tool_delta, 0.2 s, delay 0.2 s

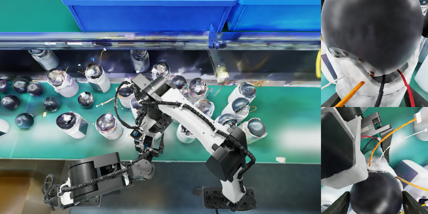R -27 686 226, -10 99 -8, -77 -3 63, 75. L -30 774 208, 29 13 95, 96 1 -29, 78. Camera 825, 0 92 39, 100 0 0

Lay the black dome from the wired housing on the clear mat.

R502500497499501501492 L500500500500500500496
